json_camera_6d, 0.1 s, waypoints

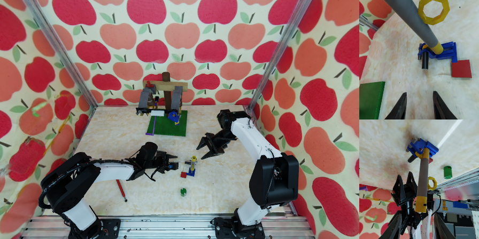R 100 152 686, -65 61 46, 37 78 -51, 45. L -26 216 780, 79 10 60, -7 99 -8, 37. Camera 798, 0 -65 -76
{"right": {"position": [0.100, 0.152, 0.686], "rotation": [0.671, 0.163, 0.724, 0.366, 0.776, -0.514], "gripper": 0.045}, "left": {"position": [-0.026, 0.216, 0.780], "rotation": [0.606, -0.021, -0.795, -0.070, 0.994, -0.079], "gripper": 0.037}}

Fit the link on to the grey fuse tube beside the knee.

{"right": {"position": [0.112, 0.158, 0.699], "rotation": [0.633, -0.174, 0.755, 0.533, 0.805, -0.261], "gripper": 0.046}, "left": {"position": [-0.058, 0.214, 0.790], "rotation": [0.698, -0.308, -0.646, 0.118, 0.940, -0.320], "gripper": 0.037}}
